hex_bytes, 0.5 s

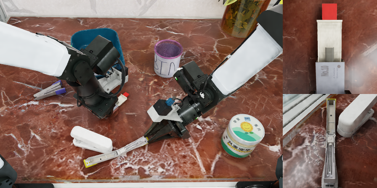R 35 551 321, -81 45 -39, -45 -4 89, 17. L -91 545 402, 19 96 22, 78 0 -63, 30. Camera 571, 2 76 65, 100 -2 0

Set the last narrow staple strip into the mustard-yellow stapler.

80980E7FB8057FB7EF97784F7FE6ED8014917F4B4A
